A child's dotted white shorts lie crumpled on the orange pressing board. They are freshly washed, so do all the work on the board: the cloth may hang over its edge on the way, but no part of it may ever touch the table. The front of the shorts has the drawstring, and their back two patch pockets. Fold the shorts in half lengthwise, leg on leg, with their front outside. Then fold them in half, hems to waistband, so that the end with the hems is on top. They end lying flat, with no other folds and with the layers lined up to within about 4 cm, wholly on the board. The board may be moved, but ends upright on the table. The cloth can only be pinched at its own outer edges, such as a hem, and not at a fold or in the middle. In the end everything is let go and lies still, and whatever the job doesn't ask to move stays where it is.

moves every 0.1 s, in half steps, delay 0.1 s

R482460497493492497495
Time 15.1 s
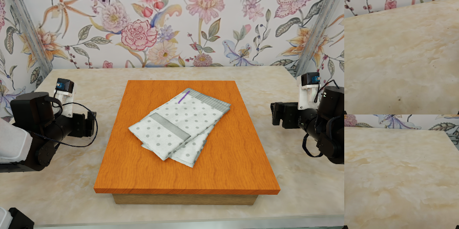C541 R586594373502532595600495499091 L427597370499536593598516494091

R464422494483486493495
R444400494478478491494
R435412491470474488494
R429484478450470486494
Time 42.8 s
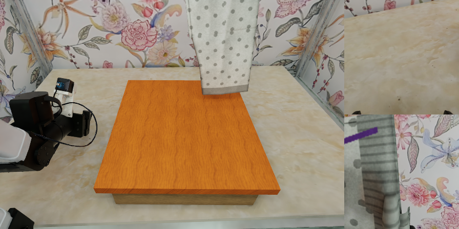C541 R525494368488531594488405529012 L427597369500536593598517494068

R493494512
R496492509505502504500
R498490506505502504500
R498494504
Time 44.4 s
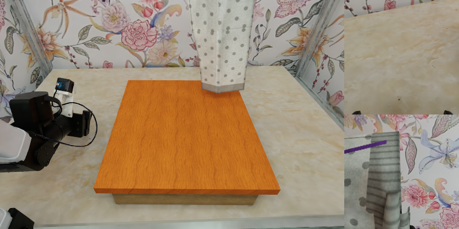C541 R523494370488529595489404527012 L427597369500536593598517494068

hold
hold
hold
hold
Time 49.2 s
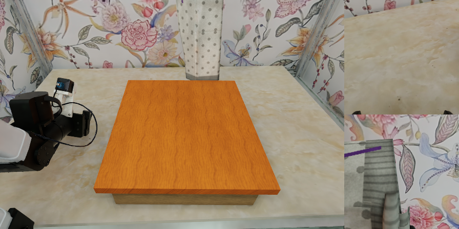C541 R517509406489518598495402517012 L427597369500536593598517494067

R506514401476496512500
R504488400482496512500
R507482397485498511500
R512498401480502507500
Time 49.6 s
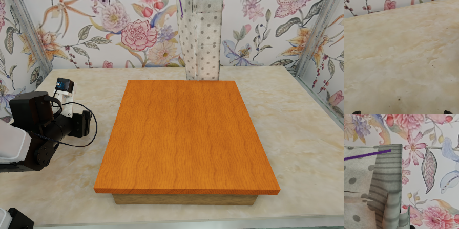C541 R516513395486529595497404529012 L427597369500536593598517494067

R511516409479502504500
R511532409478502502500
R515542409480502502500
R516538418482504501500
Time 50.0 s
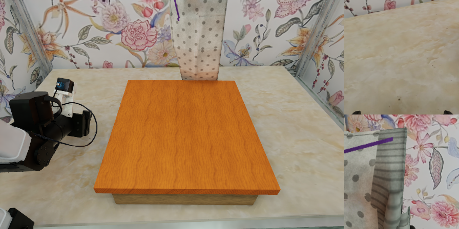C541 R517515382485537592498407537012 L427597369500536593598517494067

R515538420488504504500
R517542422491504505500
R516546429492504503500
R515544433495504507500
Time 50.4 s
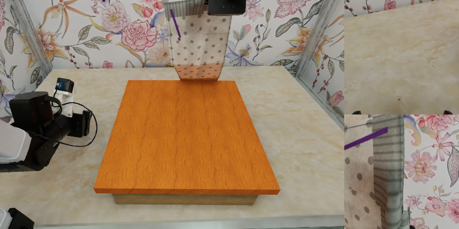C541 R518523371486545588496411545012 L427597369500536593598517494067

R512542434499504508500
R512542438499504508500
R510538437501504509500
R510536437503506510500
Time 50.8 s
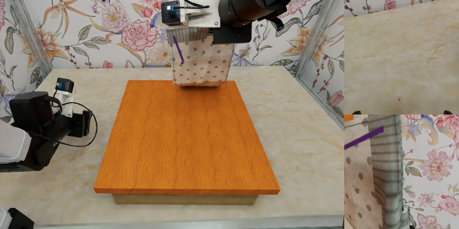C541 R520532360486548586495413548012 L427597369500536593598517494067

R510536439503506510500
R510540437503506508500
R513542436505506509500
R513540441505506509500
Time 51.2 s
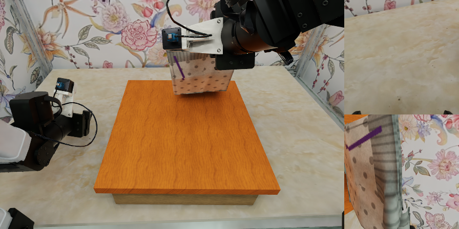C541 R520539351486549586495413549012 L427597369500536593598517494067

R514540439505506509500
R514540439504508510500
R515540441505508509500
R518544440505508509500
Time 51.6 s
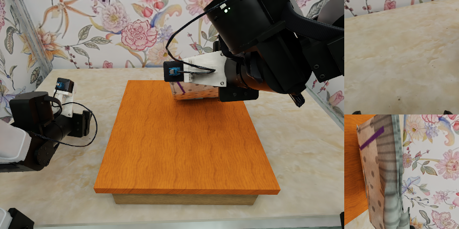C541 R520547340485548586496412548012 L427597369500536593598517494067

R520548439506508507500
R521548444504508506500
R523550443505508504500
R525552445507510503500
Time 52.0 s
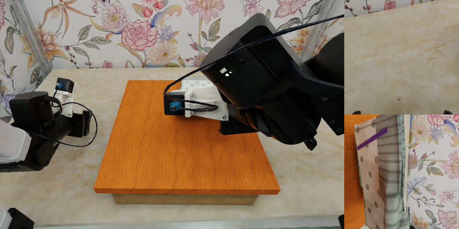C541 R520555331483547587497412547012 L427597369500536593598517494067

R526552446508508501500
R527536466506508500500
R528528475506510500500
R526526478506510500500
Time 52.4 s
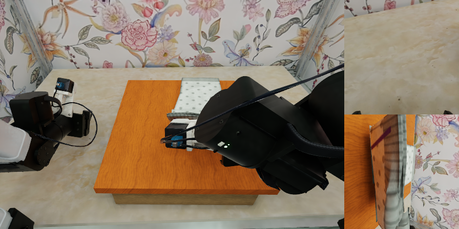C541 R521561323483545588498411546012 L427597369500536593598517494067

R523532475507506499500
R522534477507506494500
R522530483507506494500
R521524487507506494500
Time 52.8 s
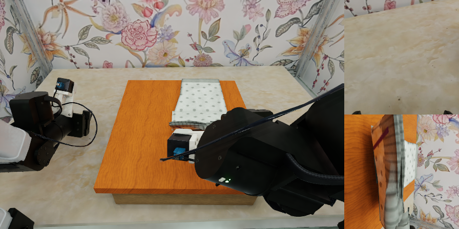C541 R521565319483544588501410544012 L427597369500536593598517494067

R522522488507504494500
R522522488507504494500
R521522487507502492500
R519520490506504491500
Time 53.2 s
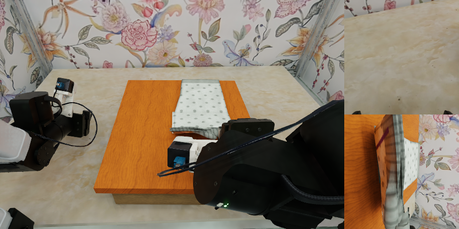C541 R522567317484543589503410544012 L427597369500536593598517494067

R519516495506502491500
R520510498506502491500
R520506499507502492500
R520506499507502492500
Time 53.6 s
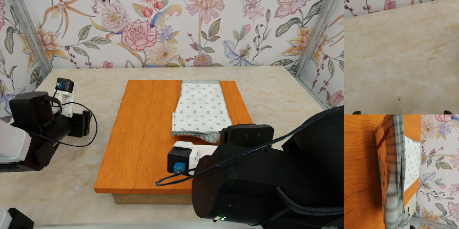C541 R522568316484543589502410544012 L427597369500536593598517494067

R520506499506502491500
R517506500505502493500
R511502500
R506500500
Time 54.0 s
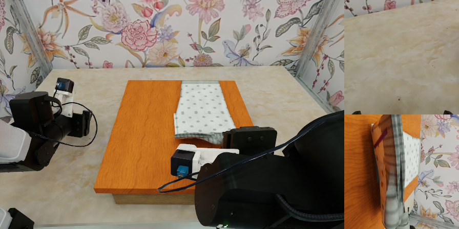C541 R524569316486541590500409542012 L427597369500536593598517494067

hold
hold
hold
hold
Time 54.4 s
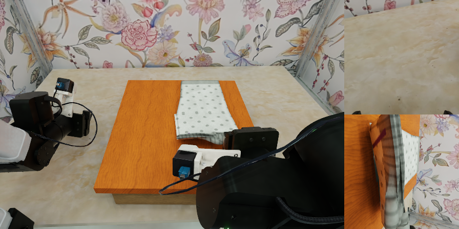C541 R524569316487541590500409541012 L427597369500536593598517494067

R500516483502498501500
R502532468504498500500
R503542460507500499500
R505542465507504499500
R509532473506506502500
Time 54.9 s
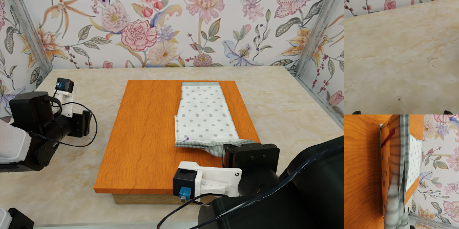C541 R524573311485539591498408539012 L427597369500536593598517494067

R511518485503506503500
R510518487
R509518489500504500500
R506522485
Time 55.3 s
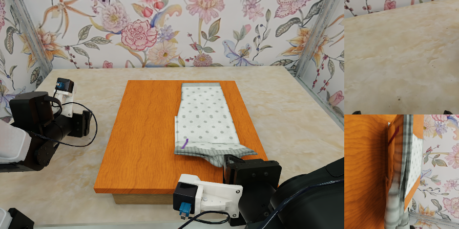C541 R524576308485535592501407536012 L427597369500536593598517494067

R506522485
R506522485501502498500
R508520486
R507520488
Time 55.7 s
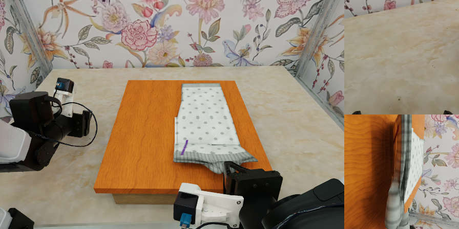C541 R524578305484534593501406534012 L427597369500536593598517494067

R507516492499504497523
R508514497497504497523
R507512499498504495514
R509508499496502494500
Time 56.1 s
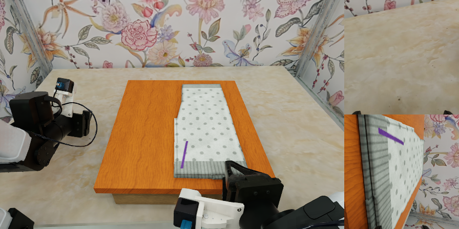C541 R524579304484532593503406533034 L427597369500536593598517494067

R507508499497502492500
R507508499497502492500
R506508500497502492500
R504508500498502495500
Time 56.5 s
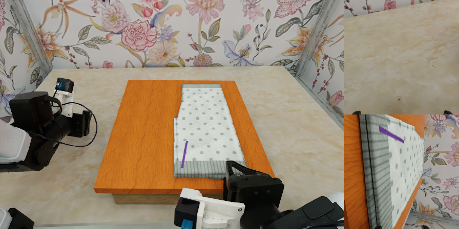C541 R525579304485533593502406534034 L427597369500536593598517494067

R503504499
hold
hold
hold
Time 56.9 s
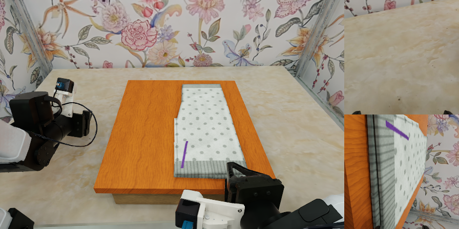C541 R525580304487534593500406534034 L427597369500536593598517494067

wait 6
R502478475
R506456448
R507442477492498503505
R517436526486500503505
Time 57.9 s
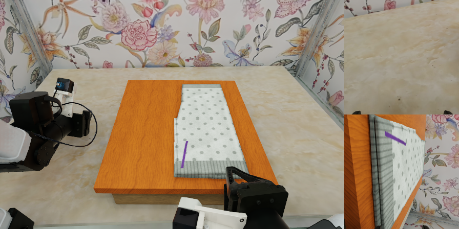C541 R523577299483534592501406535035 L427597369500536593598517494067

R523450576477500504511
R511466589472492506508
R495492569476484501505
R476510564477478499500
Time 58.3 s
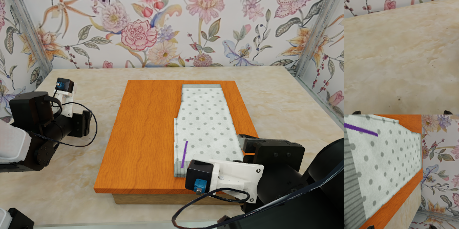C541 R529567310485544588510412546047 L427597369500536593598517494067

R463516565473474502500
R463514569473474508500
R460504572472472515500
R453500572471468518500
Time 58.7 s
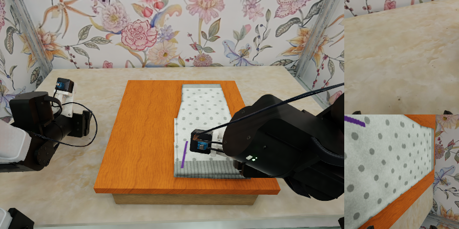C541 R530570322484557581508419558047 L427597369500536593598517494067

R454498570473468519500
R452494571474466522500
R446484575474466526500
R446478575475468529500
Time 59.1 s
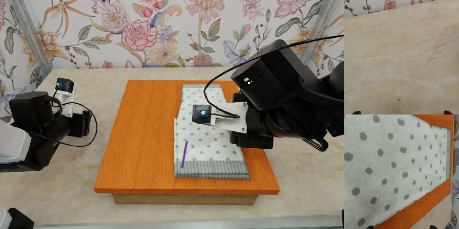C541 R531574335479570568508432573047 L427597369500536593598517494067

R447474578477470530500
R449474577477468530500
R454476576480470528500
R460478577478472528500
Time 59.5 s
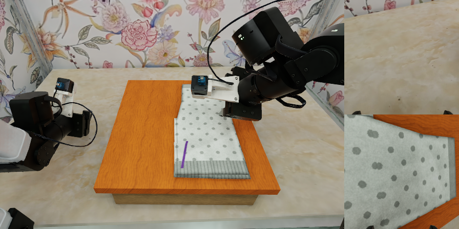C541 R528573349469578555510446583047 L427597369500536593598517494067

R463482574477472525500
R467484571478474523500
R469486570476474522500
R474488569473474524500
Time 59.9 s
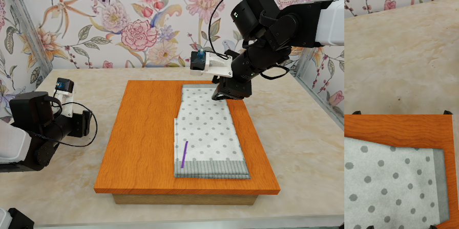C541 R526573364460582541510459591047 L427597369500536593598517494067

R476488568475476524500
R479494567473476524500
R481498563471476523500
R481496553474478522500
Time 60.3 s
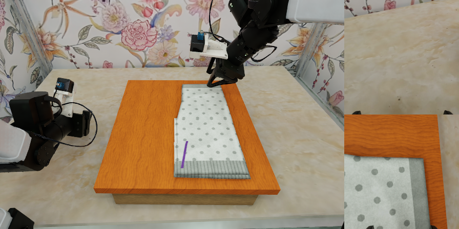C541 R524573378452583527508474596047 L427597369500536593598517494067

R484508545470480520500
R486514533471482518500
R487510521476484516500
R493522506477486514500
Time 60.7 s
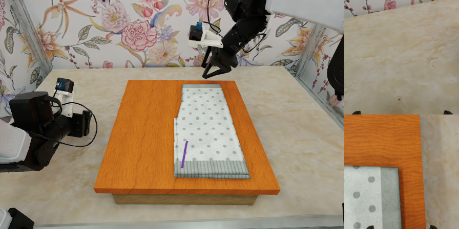C541 R522575390445583514504486599047 L427597369500536593598517494067

R495524496479488513500
R493522501484490513500
R493524501487492512500
R494522500491494511500
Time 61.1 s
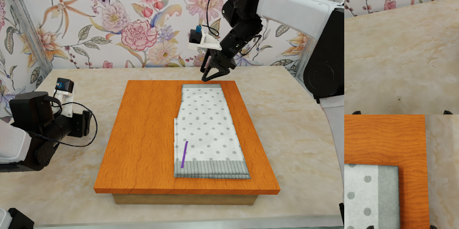C541 R522579391444583504502497600047 L427597369500536593598517494067

R494516498494494510500
R494514500495494511500
R496518500495494511500
R495524502494494510500
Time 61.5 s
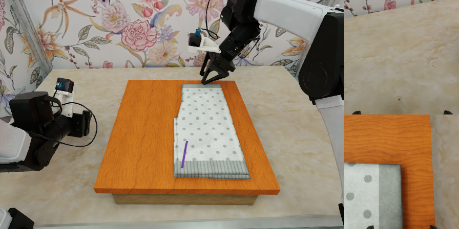C541 R522582391444583501501500600047 L427597369500536593598517494067

R495522502494496510500
R495518502495496511500
R495508502498496510500
R495502502500496511500
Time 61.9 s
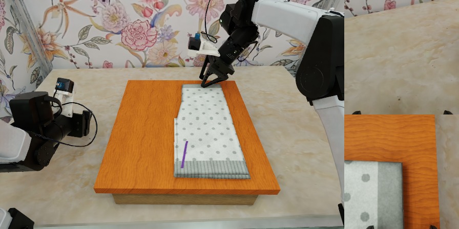C541 R522584391444583498501503600047 L427597369500536593598517494067

R497502503500496511500
R495502502500496511500
R497502503501496509500
R496502505501496507500
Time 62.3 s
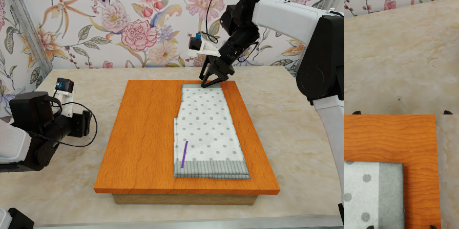C541 R522584390442581497500504600047 L427597369500536593598517494067

R495502502
R497502503
hold
hold
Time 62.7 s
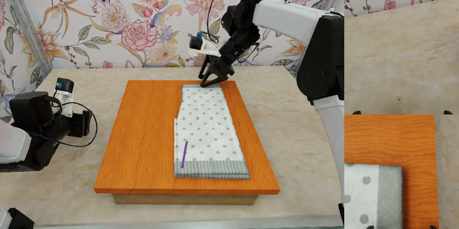C541 R522584391440580497499503600047 L427597369500536593598517494067

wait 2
R502496501
R502496501
R502496501501502498495
R500496500500502500495
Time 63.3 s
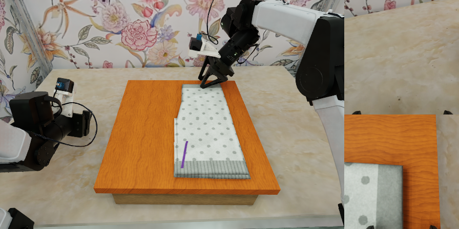C541 R522585391440580496499503600046 L427597369500536593598517494067

R502496501500502500494
R500496500501502498494
R500496500501502498494
R502496501501502498494
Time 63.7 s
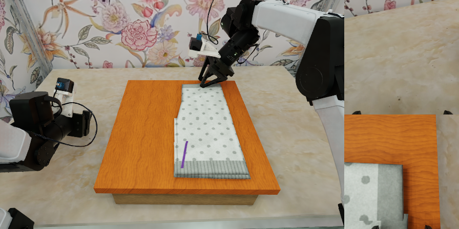C541 R522585391440580496499503600038 L427597369500536593598517494067

R500496500501500498494
R500496500503500499494
R500496500503500499494
R502500501500500500494
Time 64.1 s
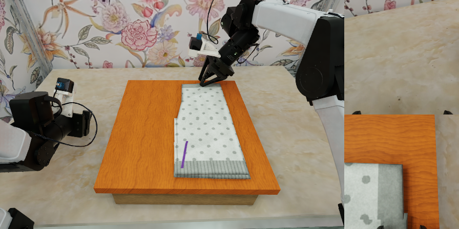C541 R522585391440580497499503600029 L427597369500536593598517494067

R501498498500500500494
R501498498500500500494
R500498500500500500494
R500498500500500500494
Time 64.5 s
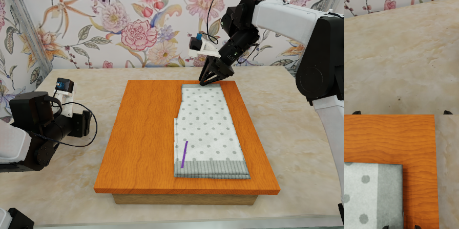C541 R522585391440580497499503600020 L427597369500536593598517494067

R501498498500500500494
R500498500500500500494
R500498500500500500494
R500498500500500500495
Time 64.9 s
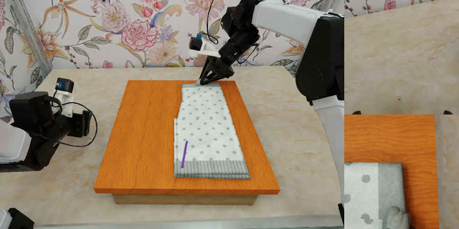C541 R522585391440580497499503600013 L427597369500536593598517494067

R500498500500500500495
R500500500500500500495
R500498500500500500507
hold
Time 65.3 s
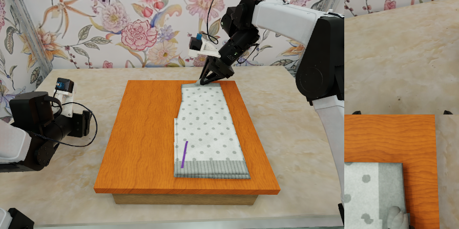C541 R522585391440580497499503600012 L427597369500536593598517494067

hold
hold
hold
R500466494509500499500
R501434487517500500500
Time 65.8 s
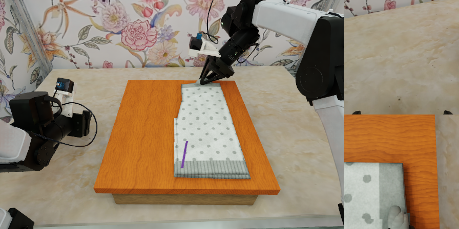C541 R522585391440580497499503600012 L427597369500536593598517494067

R500404478523500501500
R499382471530500501500
R497384466530500501500
R494402461526500500500
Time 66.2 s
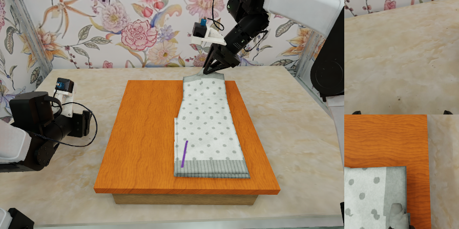C541 R523571388440580506500493600012 L427597369500536593598517494067

R494422457520500499500
R496434457517500500500
R497440455515502500500
R496440451515502500500
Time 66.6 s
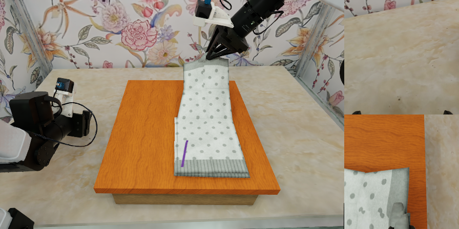C541 R523557381440579513500483599012 L427597369500536593598517494067

R496442446517502500500
R495444444519502501500
R496452442521502502500
R493454443523502501500
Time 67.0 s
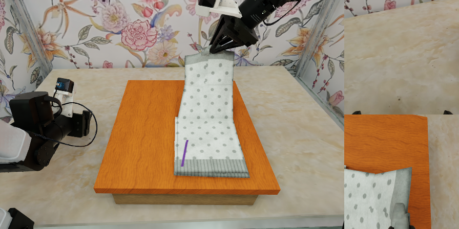C541 R523549371440578519500476597012 L427597369500536593598517494067

R494460441523502501500
R493464443525502502500
R494472441525504502500
R494478441527504502500
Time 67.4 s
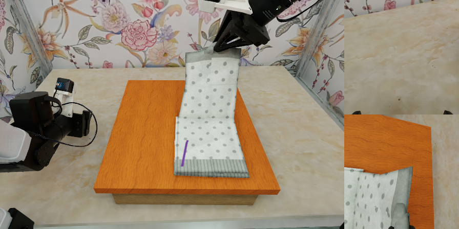C541 R522543360441577525499468595012 L427597369500536593598517494067

R494482441527504502500
R493486443527504502500
R494494446529506503500
R493500448529506503500
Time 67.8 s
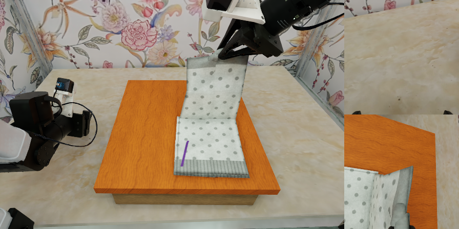C541 R522541345441574533497458591012 L427597369500536593598517494067

R495508448531508504500
R494508452533508505500
R494516457536510506500
R492518460538510507500
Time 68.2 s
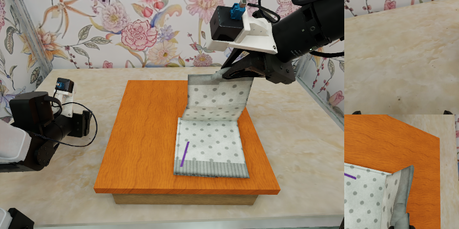C541 R522544331441570540495447585012 L427597369500536593598517494067

R493522469537512509500
R491518479535512510500
R491512490530514510500
R491498505523514512500
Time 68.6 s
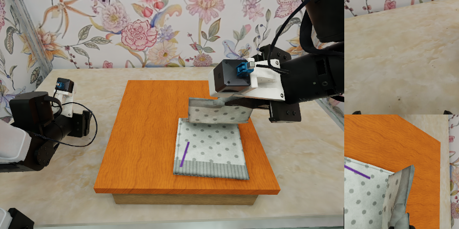C541 R522551321441564549493436576012 L427597369500536593598517494067

R493496508521512511500
R491496505519512512500
R492502499518508509500
R492502499516508509500
